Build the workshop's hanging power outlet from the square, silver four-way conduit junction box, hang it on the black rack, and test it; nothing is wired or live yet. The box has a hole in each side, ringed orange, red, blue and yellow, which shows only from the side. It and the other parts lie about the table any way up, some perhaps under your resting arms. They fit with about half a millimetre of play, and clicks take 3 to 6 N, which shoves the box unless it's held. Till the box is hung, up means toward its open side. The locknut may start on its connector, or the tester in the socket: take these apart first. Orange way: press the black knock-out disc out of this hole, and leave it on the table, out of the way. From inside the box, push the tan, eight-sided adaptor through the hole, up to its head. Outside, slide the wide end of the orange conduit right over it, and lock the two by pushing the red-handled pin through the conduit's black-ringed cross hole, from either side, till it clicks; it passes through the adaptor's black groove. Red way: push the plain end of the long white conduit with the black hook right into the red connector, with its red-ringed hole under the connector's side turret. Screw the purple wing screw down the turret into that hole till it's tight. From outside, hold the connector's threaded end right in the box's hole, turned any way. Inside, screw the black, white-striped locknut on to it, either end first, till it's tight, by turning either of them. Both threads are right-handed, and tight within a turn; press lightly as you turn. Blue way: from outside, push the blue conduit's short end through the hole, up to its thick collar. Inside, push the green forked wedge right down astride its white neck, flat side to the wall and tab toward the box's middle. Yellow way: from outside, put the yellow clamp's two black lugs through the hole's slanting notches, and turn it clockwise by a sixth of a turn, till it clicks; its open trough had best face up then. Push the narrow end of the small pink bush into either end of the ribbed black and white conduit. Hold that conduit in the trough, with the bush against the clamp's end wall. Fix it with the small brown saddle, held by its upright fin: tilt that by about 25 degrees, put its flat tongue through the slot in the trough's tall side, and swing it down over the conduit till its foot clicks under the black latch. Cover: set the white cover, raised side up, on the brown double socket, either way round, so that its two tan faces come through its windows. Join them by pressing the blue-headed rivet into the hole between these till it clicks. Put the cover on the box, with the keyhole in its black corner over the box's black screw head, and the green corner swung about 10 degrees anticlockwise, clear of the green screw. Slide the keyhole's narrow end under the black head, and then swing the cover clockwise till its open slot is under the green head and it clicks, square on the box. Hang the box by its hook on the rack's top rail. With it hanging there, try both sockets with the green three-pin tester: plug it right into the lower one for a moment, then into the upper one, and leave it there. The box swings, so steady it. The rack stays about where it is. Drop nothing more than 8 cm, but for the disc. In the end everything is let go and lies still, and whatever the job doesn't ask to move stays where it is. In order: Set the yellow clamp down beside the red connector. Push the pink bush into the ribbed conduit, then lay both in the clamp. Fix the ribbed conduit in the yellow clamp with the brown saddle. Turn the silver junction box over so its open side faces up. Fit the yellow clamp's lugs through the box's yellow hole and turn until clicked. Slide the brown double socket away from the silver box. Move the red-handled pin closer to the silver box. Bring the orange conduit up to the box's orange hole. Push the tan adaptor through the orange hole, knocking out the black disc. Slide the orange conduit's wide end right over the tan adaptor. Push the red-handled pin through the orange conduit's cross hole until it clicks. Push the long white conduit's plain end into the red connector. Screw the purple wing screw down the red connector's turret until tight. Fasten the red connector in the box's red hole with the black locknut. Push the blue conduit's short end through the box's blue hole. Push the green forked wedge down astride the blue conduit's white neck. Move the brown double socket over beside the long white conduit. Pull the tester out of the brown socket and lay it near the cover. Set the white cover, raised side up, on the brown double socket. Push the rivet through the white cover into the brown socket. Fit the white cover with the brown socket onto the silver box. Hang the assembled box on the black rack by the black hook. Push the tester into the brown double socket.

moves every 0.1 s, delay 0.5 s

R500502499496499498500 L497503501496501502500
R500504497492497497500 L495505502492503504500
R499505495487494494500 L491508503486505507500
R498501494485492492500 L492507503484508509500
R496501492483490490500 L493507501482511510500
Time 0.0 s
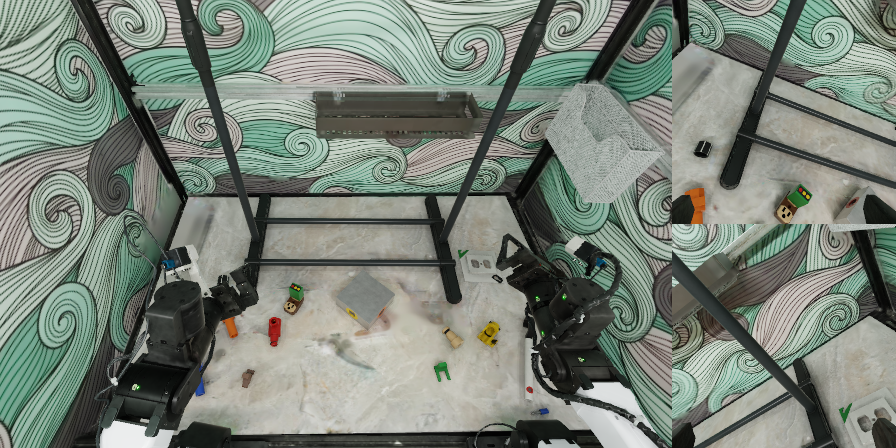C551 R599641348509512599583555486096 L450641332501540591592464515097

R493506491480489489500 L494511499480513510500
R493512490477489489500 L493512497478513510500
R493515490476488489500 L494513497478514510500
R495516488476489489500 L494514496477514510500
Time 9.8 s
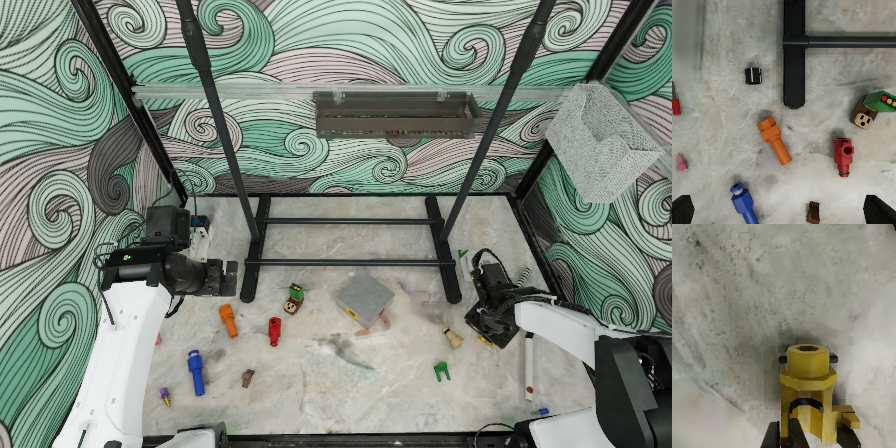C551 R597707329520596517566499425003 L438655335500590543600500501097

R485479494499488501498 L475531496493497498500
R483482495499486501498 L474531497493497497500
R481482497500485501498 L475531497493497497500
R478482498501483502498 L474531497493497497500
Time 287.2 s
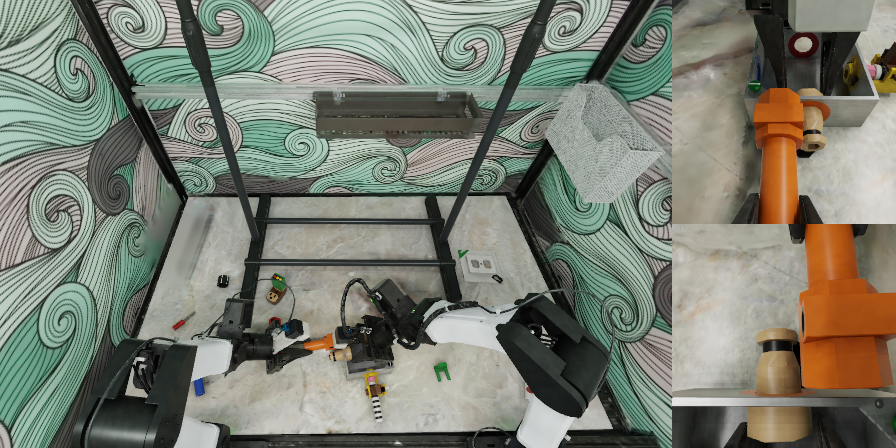C551 R513708315439578490484500599032 L489701317586549516518500402021

R499497499
R499497500
R499498501
R499498501
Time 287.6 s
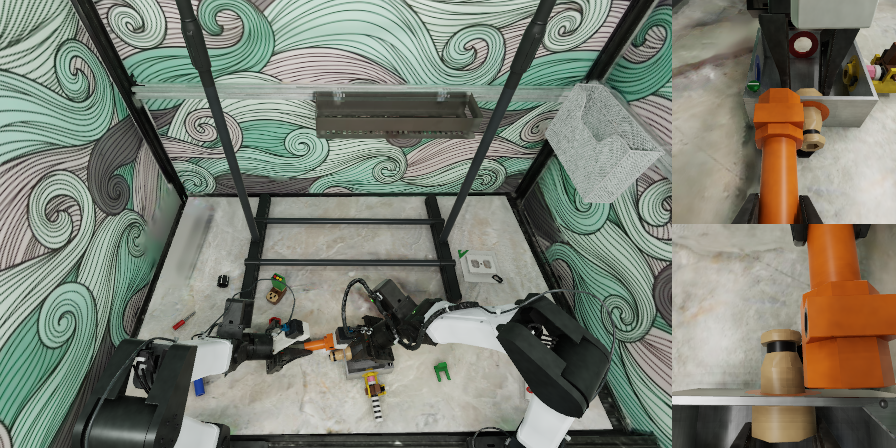C551 R513708315438578490484500599029 L489701317586549516518500402021

R499498502
R499498502
R499498502
R499499502
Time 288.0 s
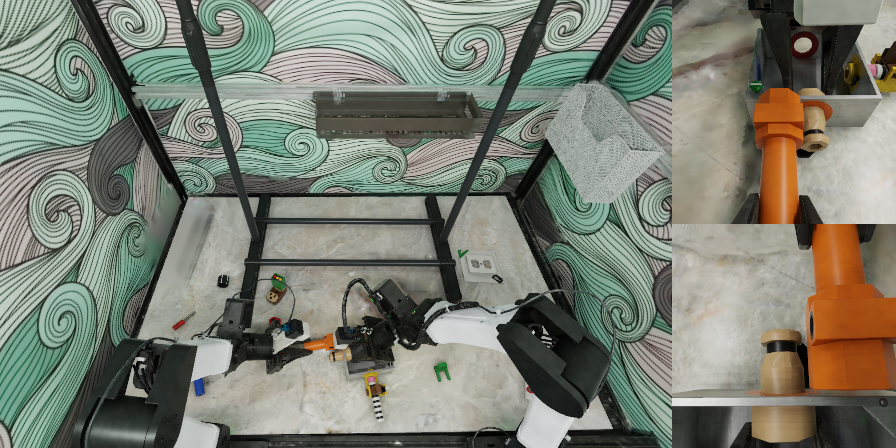C551 R513708314438577488483501599029 L489701317586549516518500402021

R499499502
R499499502
R499499502
R499499502
R499499502
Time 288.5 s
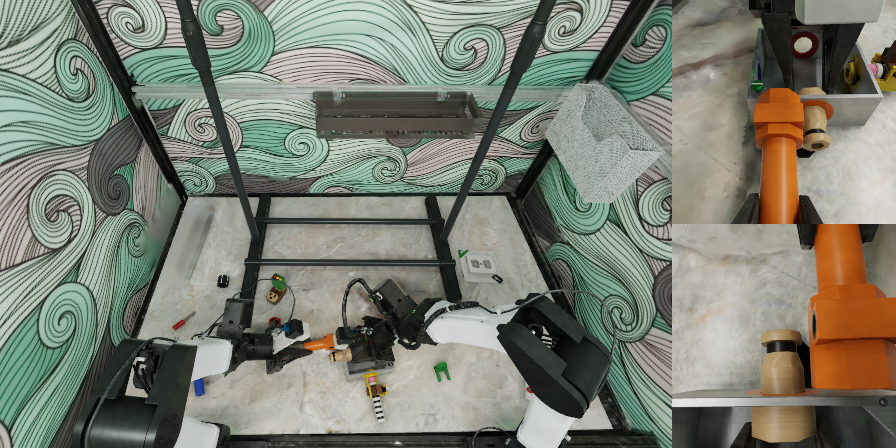C551 R513708314438577488483502598029 L489701317586549516518500402021

R499499502
hold
hold
hold
hold
R500500500
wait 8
R501501499
R501502499 L488499497499500501490
R501501499 L478498495499499503490
R501502499 L479497494
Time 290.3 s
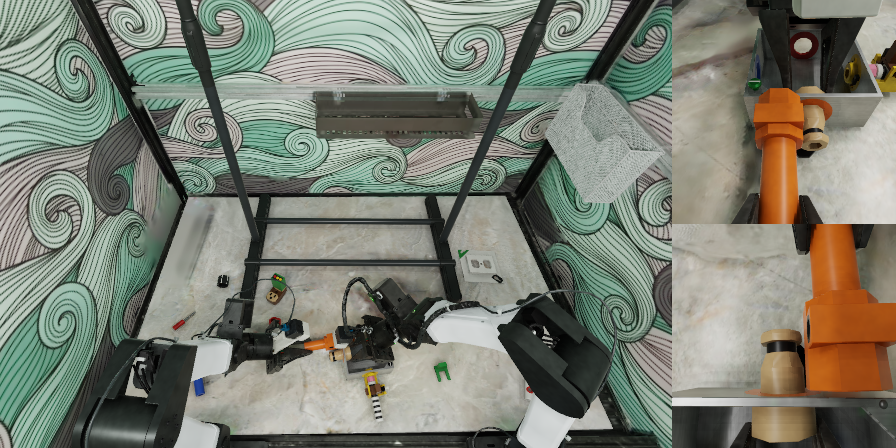C551 R513707314437577489483501598029 L489701317586549516518501402021

R501502499 L487498488
R501502499 L492501484501503501490
R502502499 L493503482
R502502499 L496501484
R502501499 L501502485499503499490
R501501499 L504502487499503498490
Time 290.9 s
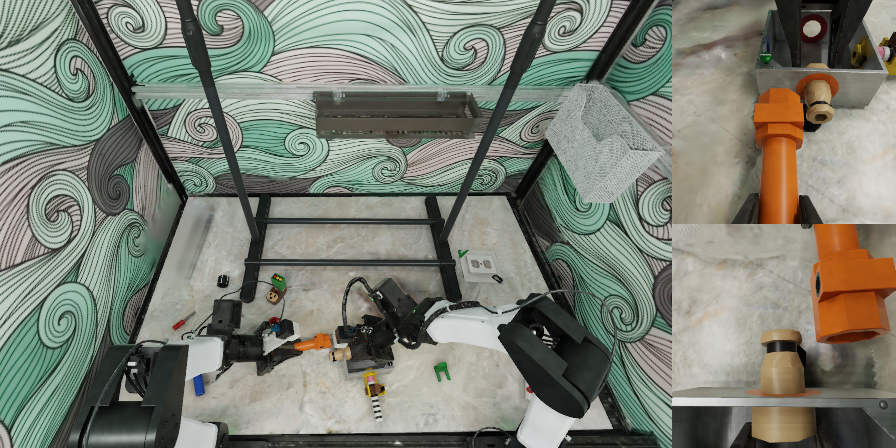C551 R513707314437577489483500598029 L482702317584551519522500402021

R501501499 L505503486499502498490
R501501499 L505502487
R501501499 L505502489
R501501499 L505501491
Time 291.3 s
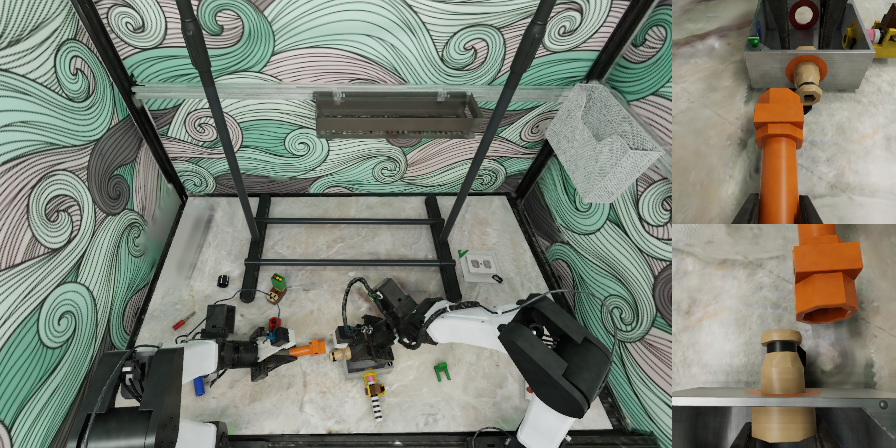C551 R512707314437577489483500598029 L480703314583553519521503402021

R502501499 L505499493
R501501499 L505498495
R501501499 L505496497
L504496497
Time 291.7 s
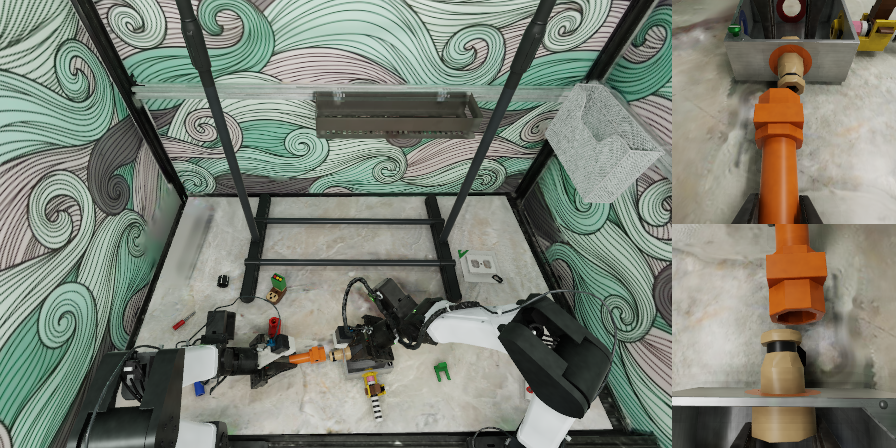C551 R512707314437577489483500598029 L480706310583553518520501402021

R502501500 L504497496
L504497496
L504497496
L503497497
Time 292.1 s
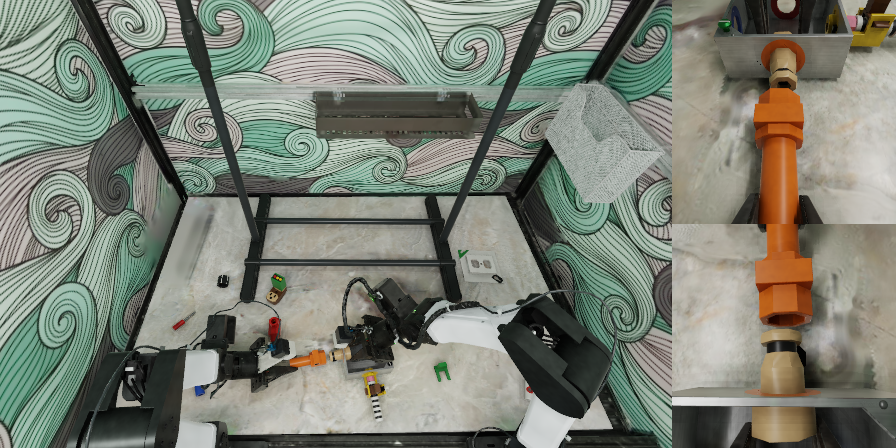C551 R512707314437577489483500598029 L480706309583553518520503402021

L502498498
L501499498
hold
hold
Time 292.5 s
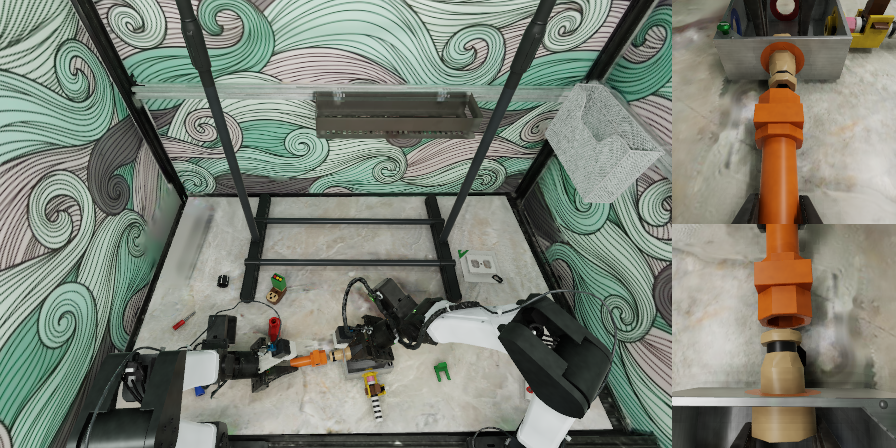C551 R513707314437577489483500598029 L480706309583553518520503402021

hold
hold
L502500500
L505500500
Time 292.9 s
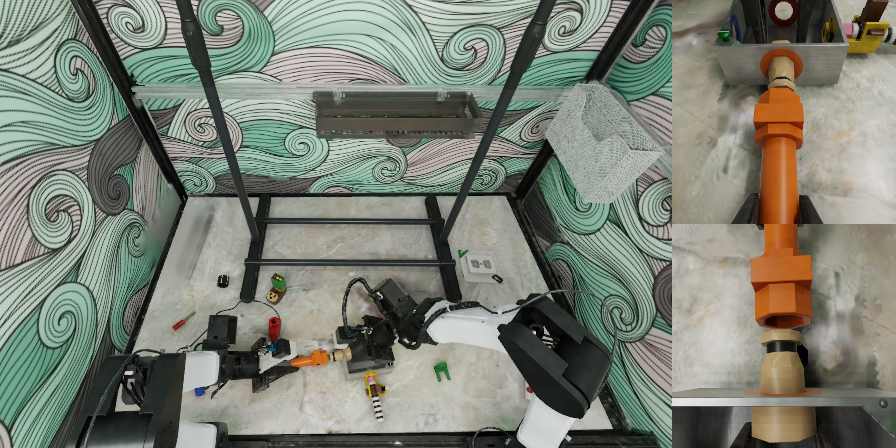C551 R513707314437577488483501598029 L481705309584552518519502402021

L504500500
L501500503
L499500505
L499500505
L499501504
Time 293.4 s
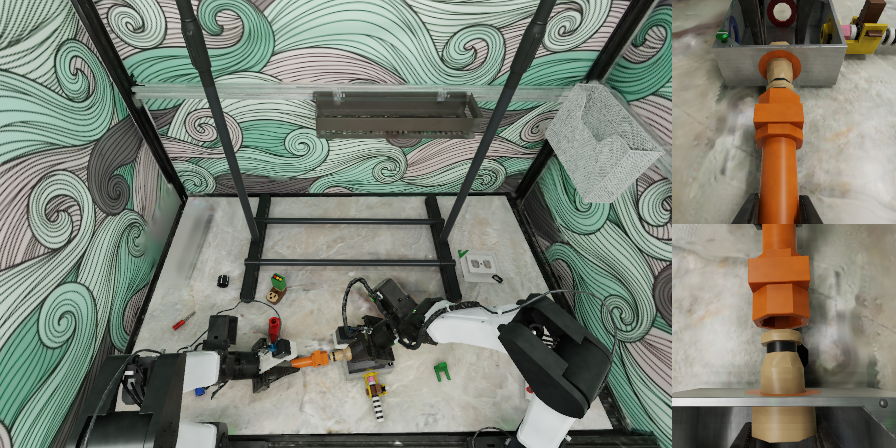C551 R513707314437577488483501598029 L482706308584551517519501402021

L499501504
L499501503
L499501502
L499501501
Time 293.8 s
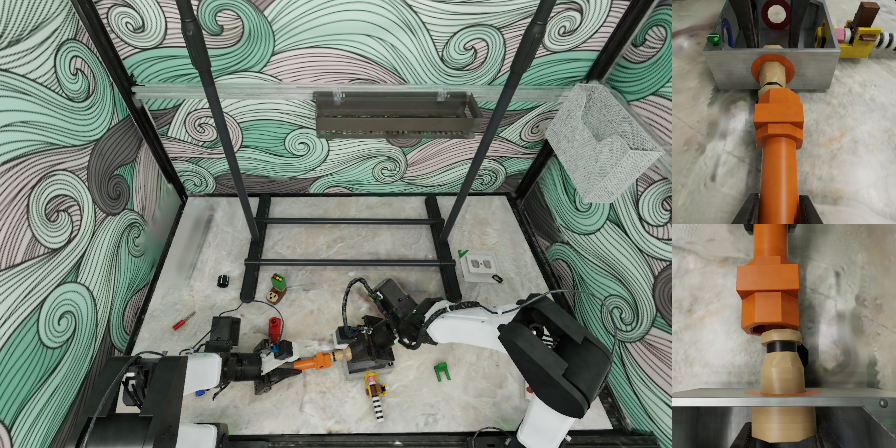C551 R513707314437577488483501598029 L483705307584551516519500402021

hold
hold
hold
hold
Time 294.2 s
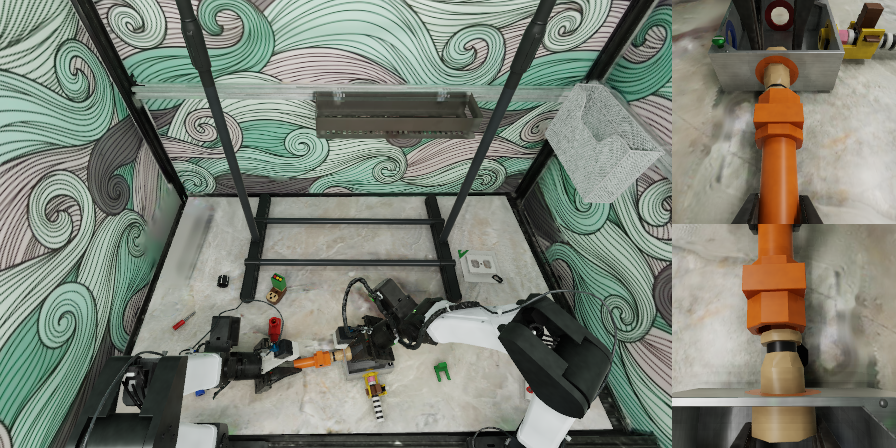C551 R513707314438577488483501598029 L483705308584551517519501402021

hold
hold
hold
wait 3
L500499501
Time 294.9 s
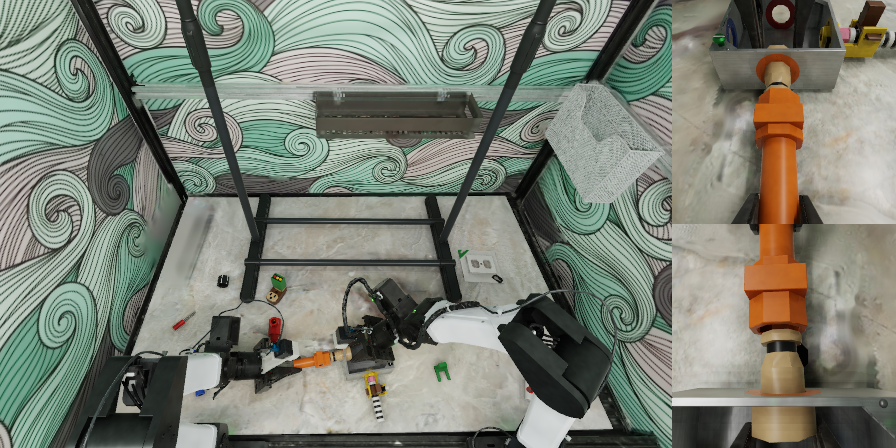C551 R513707314437577488483501598029 L482705308584551517519501402021

hold
hold
hold
hold
L500499502
L500499502
L500499502
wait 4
L501500500
L501500500499500500490
L502500499
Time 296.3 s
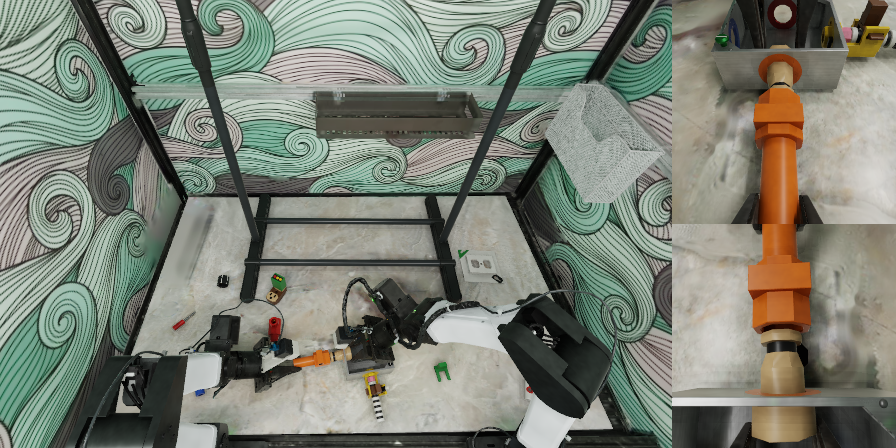C551 R513707314437577488483501598029 L482705309584552518519502402021

L502500498497500500490
R498499499 L502500499
R497498498500499501490 L502499500499500499490
R495498498 L503499500
R494497497500499502490 L503498499500501498490
R494497498 L505495499501502497490
R494497498 L506491501502502495490
R494495503501500503490 L507494497500503495490
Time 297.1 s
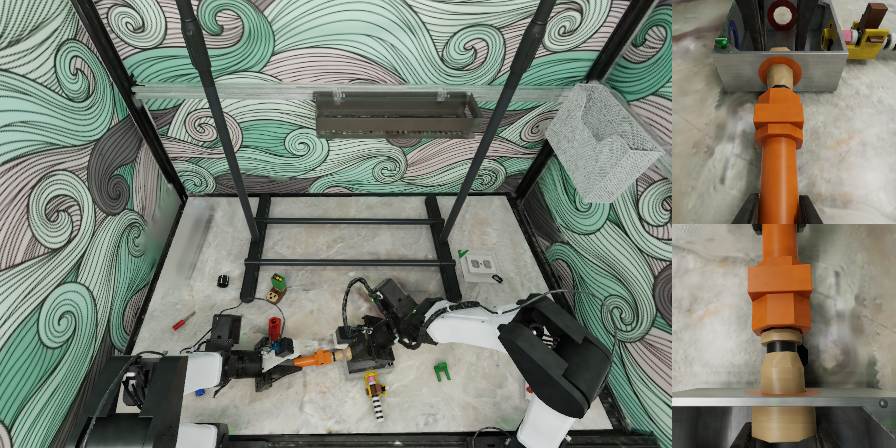C551 R513707314438577488483501598029 L483705309584551517519501402021

R494495507503501503490 L507496492498503495490
R494494508503501503490 L505499491497503497490
R494494507503500503490 L503503490496502499490
R493495502502499503490 L500504494497500500490
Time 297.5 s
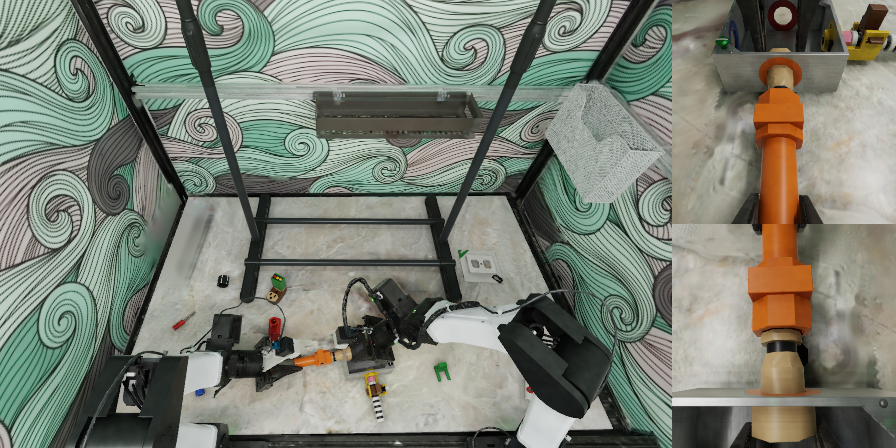C551 R513707314438577488483501598029 L483705309584552517519500402021

R493496498500498502490 L498505499499499502490
R494497494499498502490 L498503503501499502490
R495498491498497502490 L498501507503498501490
R496498492498497502490 L500497507503499499490
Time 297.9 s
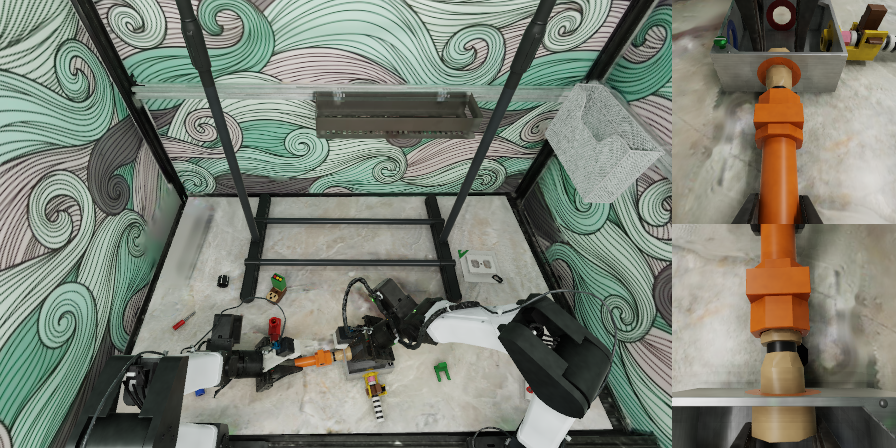C551 R513707314438577488483501598029 L483705309584552516519500402021

R496498492498497502490 L502493508504500497490
R496498492498497502490 L502493507504500497490
R497498495498498501490 L503495504503501497490
R498498498499499501490 L504496502501501498490
R498498498 L504496502
R498499499 L505497500
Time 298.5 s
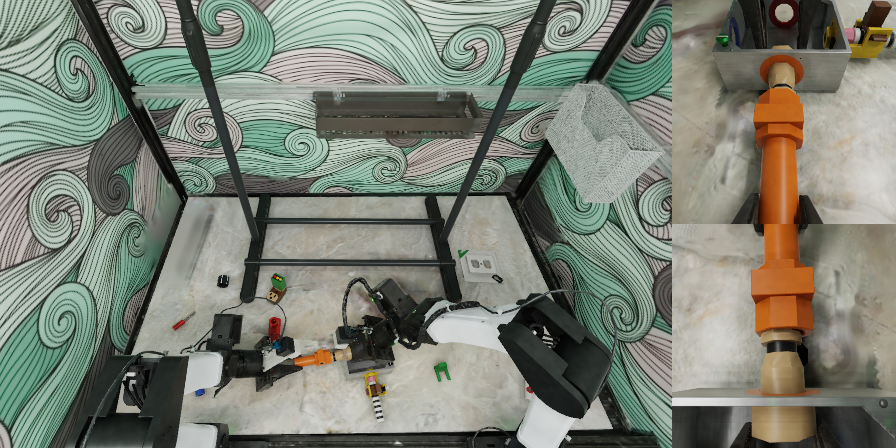C551 R513707314438577488483501598029 L483705309583552517520501402021

R498499501500500501490 L504499498500501498490
R499499501 L502500499499500499490
R500500501500501500490 L499501499
hold
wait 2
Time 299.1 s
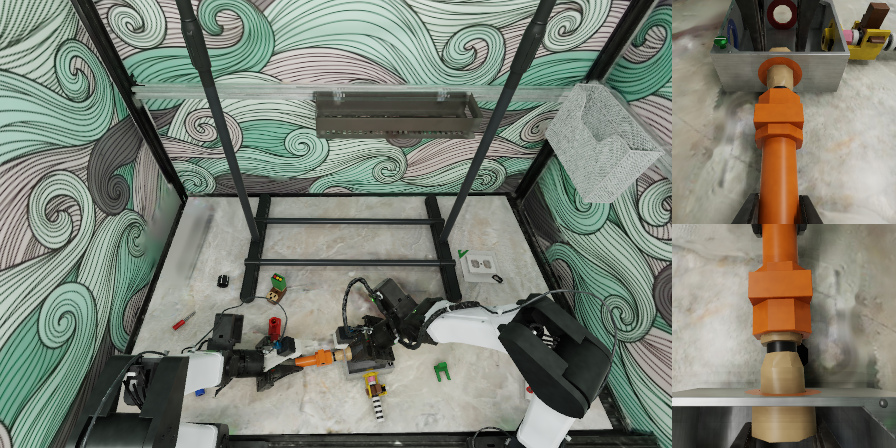C551 R513707314438577488483501598029 L483705309584552516519500402021

hold
hold
hold
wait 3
L505499500
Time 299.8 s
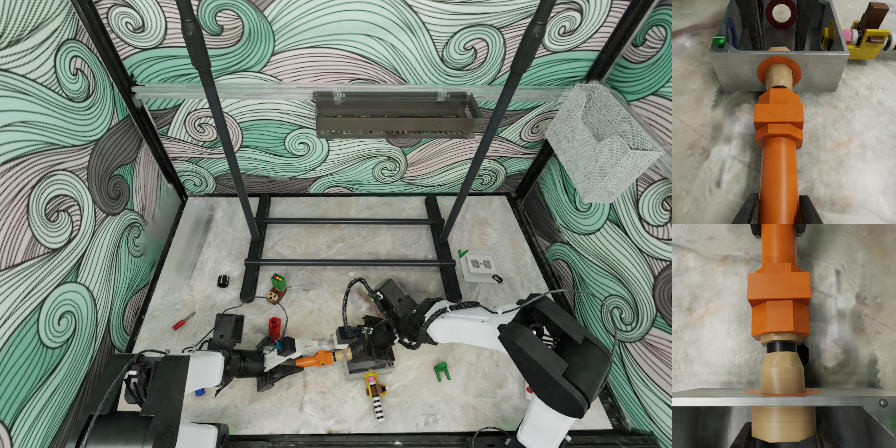C551 R513707314438577488483501598029 L484706309584552516519499402021

R499500500 L510499500
R499500499 L513499501501499499490
R499500499500499500490 L514500502
R498500498 L514500502
